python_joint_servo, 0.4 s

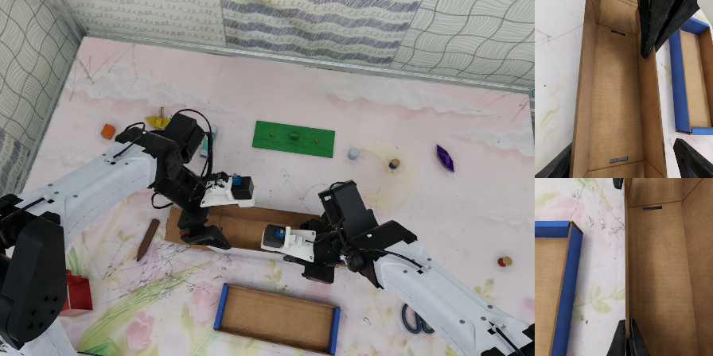R joints 33 107 62 -27 -32 -52, 271 -21 41, -8 59 -80, 100 1 -9, 3. L joints -14 115 78 -56 41 69, 311 105 62, -24 -65 -72, -95 -1 32, 87. Camera 150 12 767, 35 4 -94, 15 -99 1
right.servo_j([0.567, 1.869, 1.086, -0.479, -0.562, -0.903])
right.gripper.move(0.003)
left.servo_j([-0.253, 2.011, 1.355, -0.974, 0.718, 1.199])
left.gripper.move(0.087)

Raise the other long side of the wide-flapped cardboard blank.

right.servo_j([0.568, 1.865, 1.083, -0.460, -0.536, -0.902])
right.gripper.move(0.000)
left.servo_j([-0.254, 2.006, 1.348, -0.990, 0.716, 1.193])
